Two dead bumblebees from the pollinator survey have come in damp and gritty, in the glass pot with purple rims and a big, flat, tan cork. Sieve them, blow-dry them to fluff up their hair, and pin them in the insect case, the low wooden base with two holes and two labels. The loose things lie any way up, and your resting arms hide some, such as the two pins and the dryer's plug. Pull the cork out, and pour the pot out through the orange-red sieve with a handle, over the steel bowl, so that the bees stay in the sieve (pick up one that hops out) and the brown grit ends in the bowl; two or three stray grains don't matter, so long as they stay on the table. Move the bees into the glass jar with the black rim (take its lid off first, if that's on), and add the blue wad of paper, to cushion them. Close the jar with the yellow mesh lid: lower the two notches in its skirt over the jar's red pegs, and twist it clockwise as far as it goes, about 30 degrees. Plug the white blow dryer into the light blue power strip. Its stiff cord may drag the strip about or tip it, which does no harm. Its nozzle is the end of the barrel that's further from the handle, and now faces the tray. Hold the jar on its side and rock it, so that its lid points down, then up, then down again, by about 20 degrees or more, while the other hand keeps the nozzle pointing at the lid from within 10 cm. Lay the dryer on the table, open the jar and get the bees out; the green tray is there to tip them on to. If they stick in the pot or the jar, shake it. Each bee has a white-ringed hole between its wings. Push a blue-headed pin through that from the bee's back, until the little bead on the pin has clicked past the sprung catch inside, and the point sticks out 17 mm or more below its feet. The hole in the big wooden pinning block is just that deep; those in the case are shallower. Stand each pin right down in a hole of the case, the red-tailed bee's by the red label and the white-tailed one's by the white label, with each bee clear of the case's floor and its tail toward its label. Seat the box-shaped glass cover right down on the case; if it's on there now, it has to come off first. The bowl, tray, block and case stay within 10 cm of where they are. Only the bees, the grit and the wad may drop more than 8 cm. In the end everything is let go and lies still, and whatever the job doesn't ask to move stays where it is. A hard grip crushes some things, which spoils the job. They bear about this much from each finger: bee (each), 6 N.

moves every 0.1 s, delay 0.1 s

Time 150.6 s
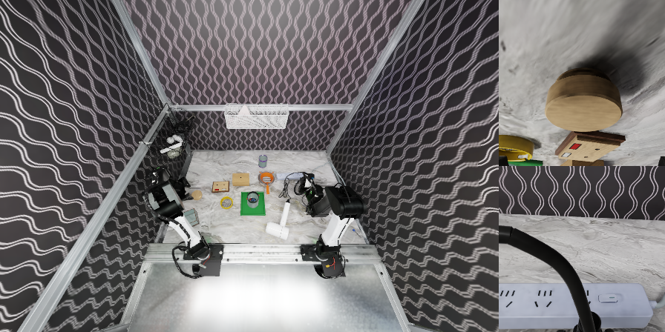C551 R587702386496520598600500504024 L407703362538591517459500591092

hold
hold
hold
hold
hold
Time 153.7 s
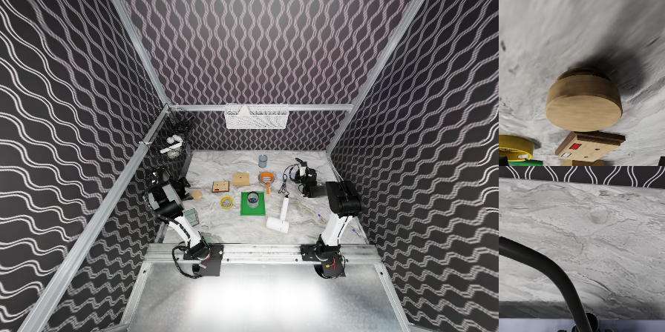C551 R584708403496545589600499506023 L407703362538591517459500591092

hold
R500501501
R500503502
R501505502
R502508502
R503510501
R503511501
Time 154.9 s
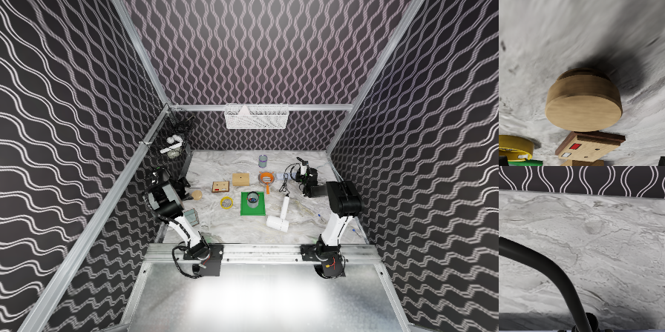C551 R586706405497542591600499504023 L407703362538591517459500591092

R505517500497498500490
R501517500497498500490
R498516500497497499490
R495515500497497499490
R494514500497498499490
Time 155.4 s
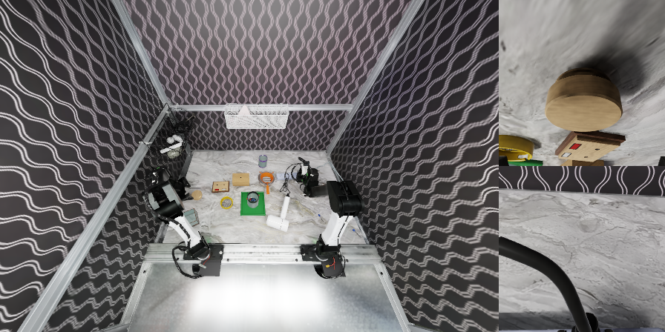C551 R587706405497542590600500504023 L407703362538591517459500591092

R493515499497498499490
R493516499497498499490
R492517499497498500490
R492517499497498500490
R492516499497499500490
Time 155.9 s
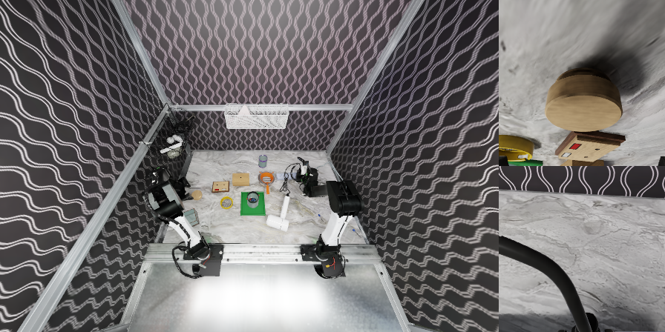C551 R586706405496542591600500505023 L407703362538591517459500591092

R492516499497499499490
R496515500497499499490
R501516500497500499490
R504516500497500499490
R504517500496500499490
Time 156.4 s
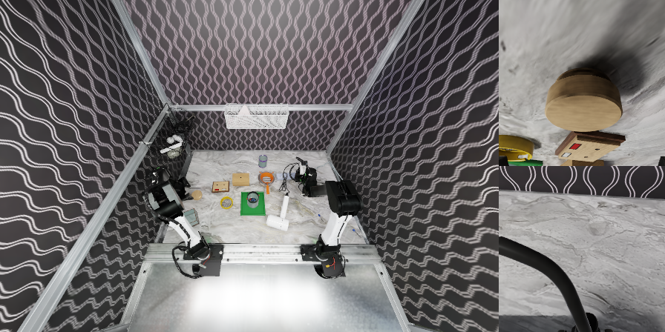C551 R584706405496542591600500505023 L407703362538591517459500591092

R504517500497499500490
R506517500497499499490
R505518499496499499490
R503517499496499499490
R501516499497498499490
R501517499496498499490
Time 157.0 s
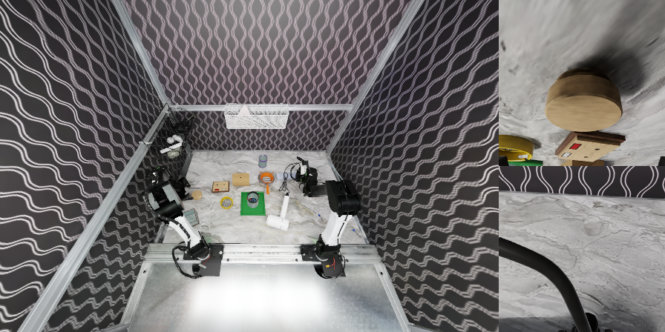C551 R586706406497542591600500504023 L407703362538591517459500591092

R501517499496498499490
R501515498497499499490
R500509498
R499505499
R499505498
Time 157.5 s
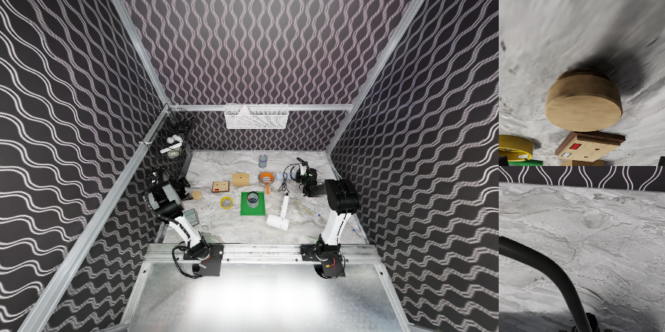C551 R586709406496543590600499505023 L407703362538591517459500591092

R499504498
R499504498
R500504498
R500504498
R500504498
R500504498
R500504498
R500504498
R501504498
R502504499
R504504499
R505504500
R503504500
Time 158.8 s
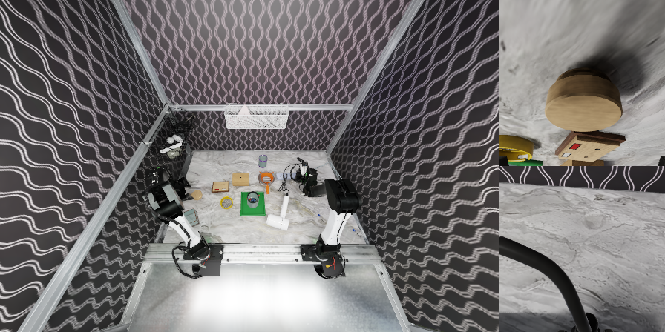C551 R586709406495543590600499506023 L407703362538591517459500591092

R499505500
R497505500
R495505500
R496505500
R495505500
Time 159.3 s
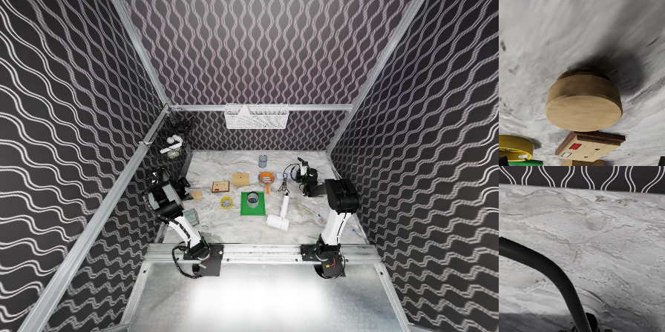C551 R586709406495543590600499506023 L407703362538591517459500591092

R493505501
R491504501
R494504501
R498502501499500501490
R501499502501501501490
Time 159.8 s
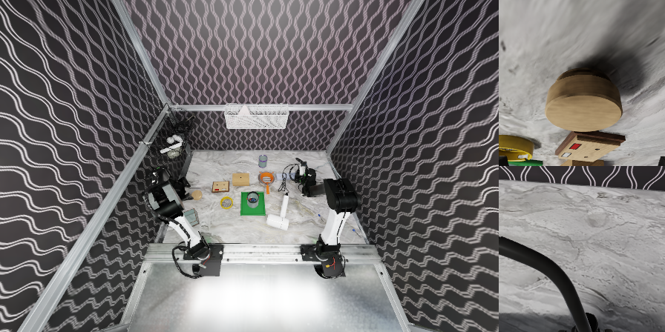C551 R585710406496544590600498506023 L407703362538591517459500591092

R503499502502501501490
R502499503
R503500502503500501490
R505498502503500501490
R507497503503501501490
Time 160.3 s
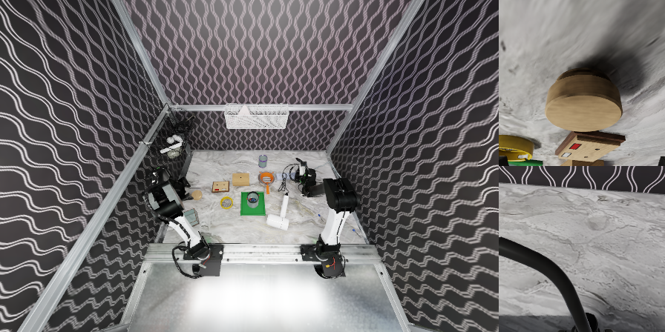C551 R585710407495542591600499506023 L407703362538591517459500591092

R504496501505501501490
R500494501507501500490
R499495499509501500490
R498495498509501501490
R497496497510501501490
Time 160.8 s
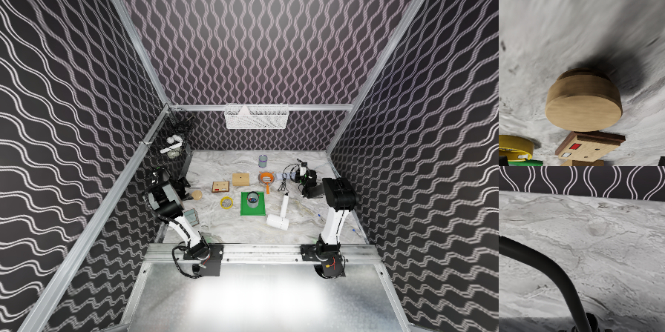C551 R585710407494537593600499507023 L407703362538591517459500591092

R496497497510501501490
R499498496510502501490
R502499495510502501490
R502502495510502501490
R503505494509502501490
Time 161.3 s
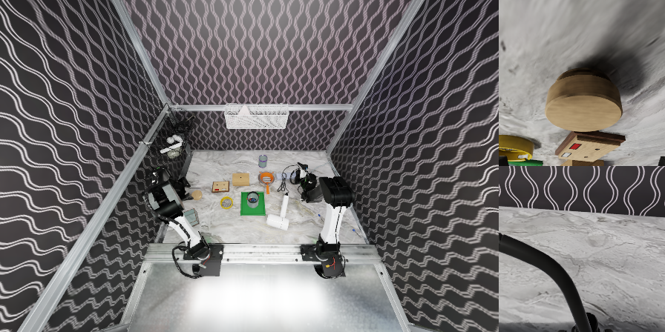C551 R585710407493525597600499507023 L407703362538591517459500591092

R503505494507502501490
R502505495503502501490
R501505496
R501506496
R501506496
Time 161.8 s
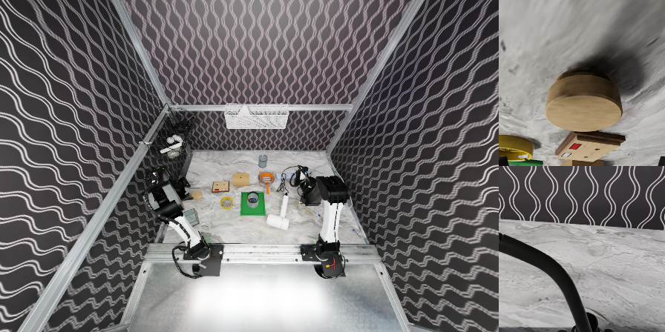C551 R585710406493516598600498507023 L407703362538591517459500591092

R501506496
R501506497
R502506497
R502505498
R502505498
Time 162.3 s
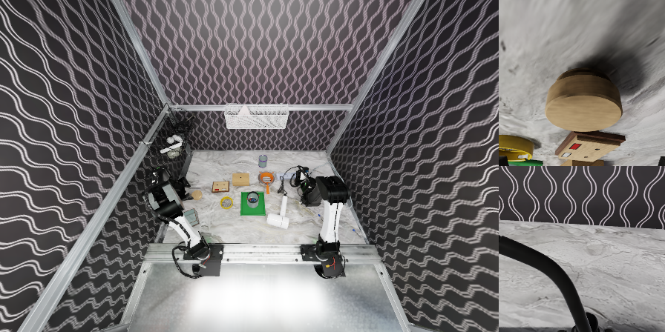C551 R585710406494516599600499506023 L407703362538591517459500591092

R501505499
R501505499
R501505499
R501505499
R501505499
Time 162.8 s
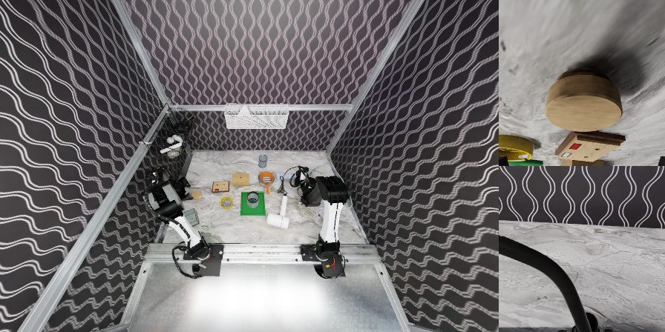C551 R586710406495516599600500505023 L407703362538591517459500591092

R501505499
R501505499
R500505499
R499504499
R500504499
R500503499
R500503499
R500503499
R500503499
R500502499
R500503499
R500503499
R500502499
R500502499
R500502499
R500502499
R500507498498500500490
R500513497497500501490
R500519495496499502490
R501525494495499502490
R501534492493499503490
R501542491491499503490
R500545491487499501490
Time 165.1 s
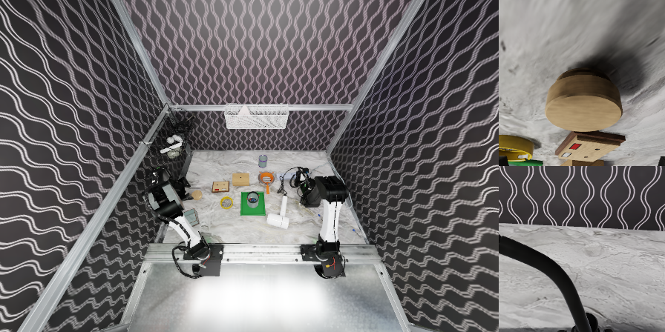C551 R586710405495512599600500505023 L407703362538591517459500591092

R499547491483499499490
R499547492479498497490
R498548492477499495490
R498550491474499494490
R498551490472499493490
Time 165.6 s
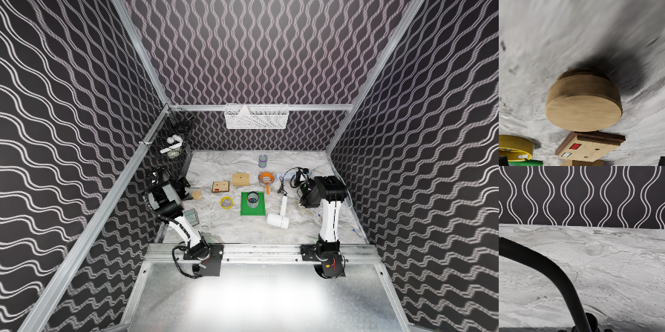C551 R586711405495514599600501505023 L407703362538591517459500591092

R501551490472500494490
R502551490471500495490
R502550489471500498490
R502550489471500499490
R502545490471499500490
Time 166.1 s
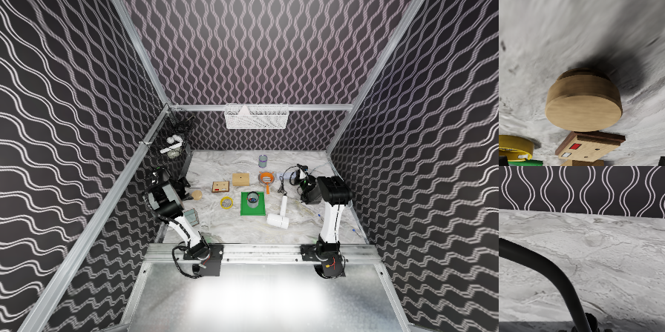C551 R586711407496524597600499505023 L407703362538591517459500591092

R501540492471499501490
R499529493479498501490
R498517494488498501490
R498511493497498501490
R498504493502498501490
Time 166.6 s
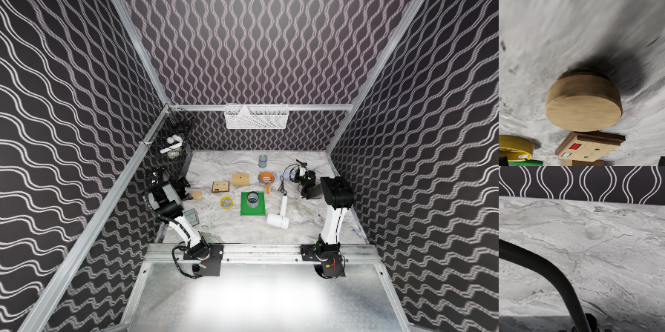C551 R586711408496534594600499505023 L407703362538591517459500591092

R498504492507498501490
R497504493512498501490
R497504497510498501490
R497503499506498501490
R497503500
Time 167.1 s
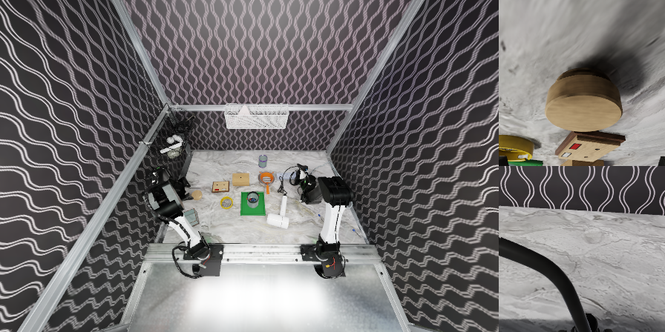C551 R586711406496525597600499505023 L407703362538591517459500591092

R497504500
R497504500
R497504500
R497503501
R498503501
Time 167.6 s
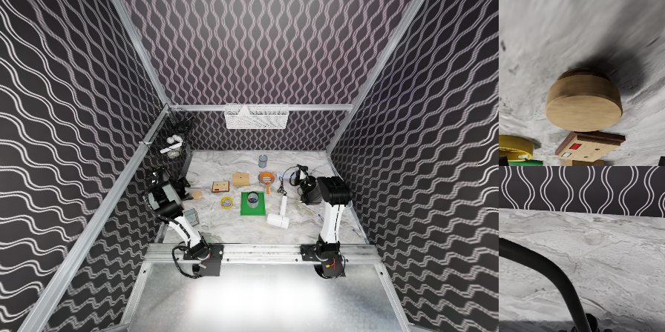C551 R586711406496523597600499505023 L407703362538591517459500591092

R498503501
R498503501
R498503501
R498503501
R498503501
R500500501
R502497502
R502497502
R502497502
R502497502
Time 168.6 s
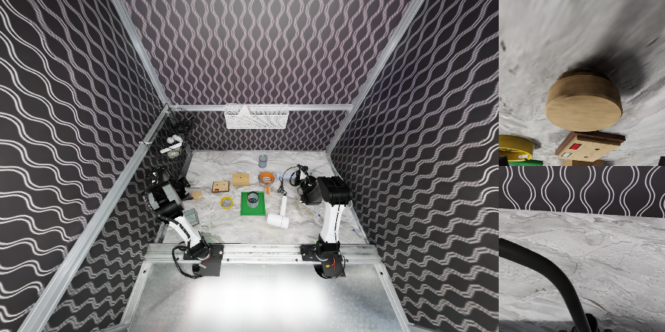C551 R586711406495523597600499505023 L407703362538591517459500591092

R502497502
R502497502
R502497502
R502497502
R502497502
R502497502
R502497502
R502497502
R502497502
R502497502
R500497501
R498496501
R498497501
R498497501
R499496501499500500523
R499497501499500500523
R499495501500500500516
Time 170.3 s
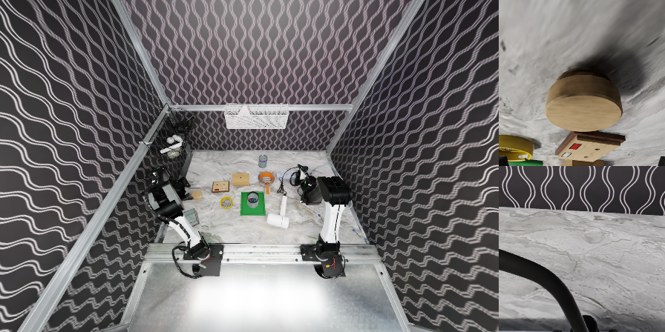C551 R587712406496524597600499504036 L407703362538591517459500591092

R495495501
R495495501
R495494501
R497491489
R499487477
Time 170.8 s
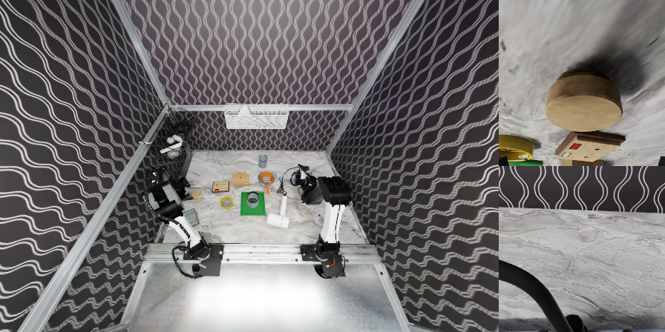C551 R587712405497525597600500503044 L407703362538591517459500591092

R499486467
R499482469503498499500
R498479476505498499500
R498473484509498499500
R498452498518498500500
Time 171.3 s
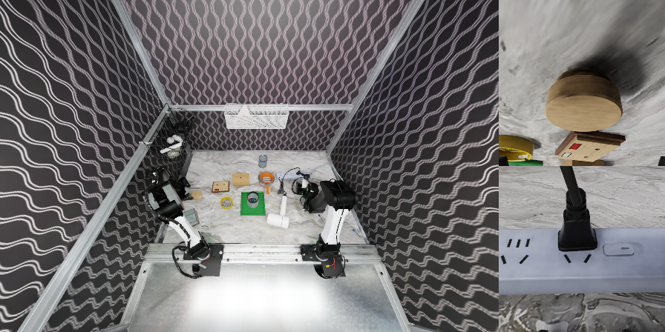C551 R588720388497540592600500503044 L407703362538591517459500591092

R498452501518498500500
R498452504519498500500
R498452506519498500500
R498452507519498500500
R499451507519498500500
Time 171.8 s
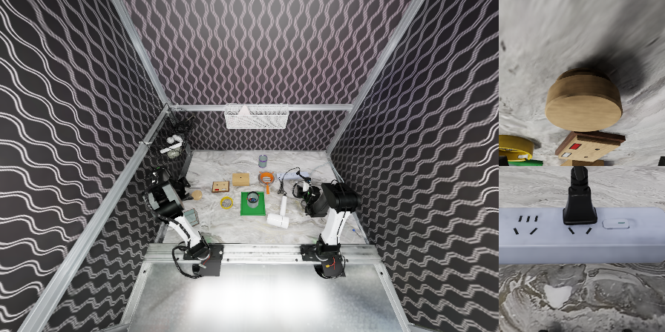C551 R587720383497541591600500503044 L407703362538591517459500591092

R499451507519498500500
R499451510520498500500
R499451513520498500500
R499451516520499500500
R499451517520499500500
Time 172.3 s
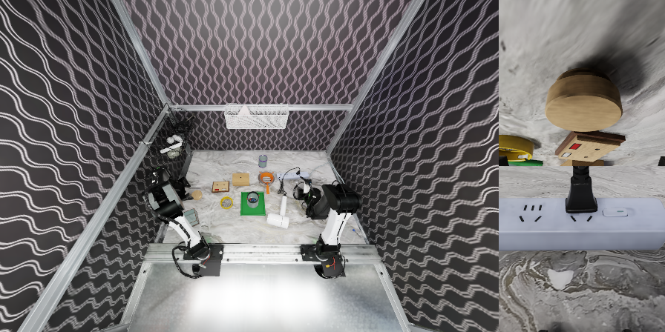C551 R588720380496541591600501504044 L407703362538591517459500591092

R499451517520499500500
R499451517520499500500
R499452516519499500500
R499457515518499500500
R499465513515499500500
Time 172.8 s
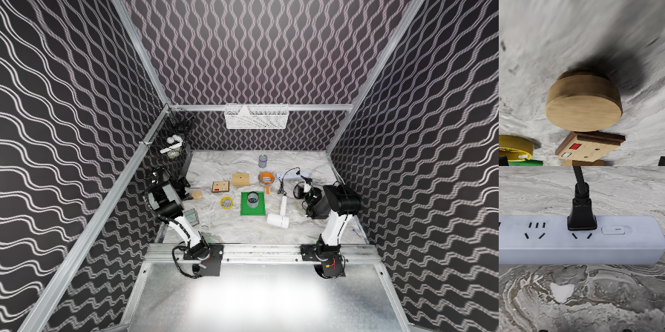C551 R587715381496537593600500505044 L407703362538591517459500591092

R499474511512499500500
R499480508509500500500
R500486505507500500500
R500491503504500500500
R500496502
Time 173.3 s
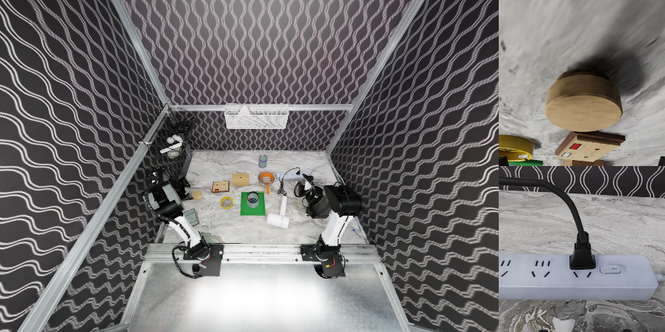C551 R587708384495526597600499505044 L407703362538591517459500591092

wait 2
R500502499
R500503499
R500503499
R500503499
R500502499
R500502499
R500502499
R500502499
R500502499 L511501489500505503500
R500502499 L521501479500510505500
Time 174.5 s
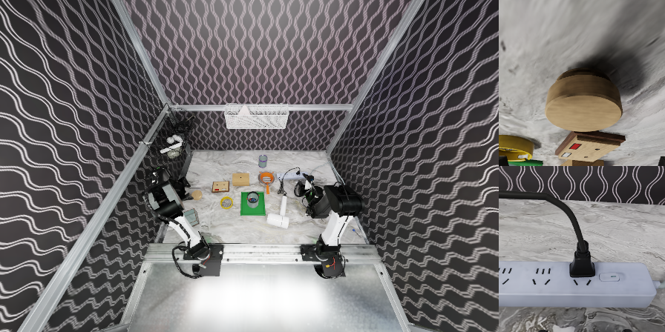C551 R587707385495525597600499505044 L408703362538591517459500591092

R500502499 L528500472501514507500
L530495474503517510500
L529495477504518512500
L526497481503517511500
L527499483502517512500
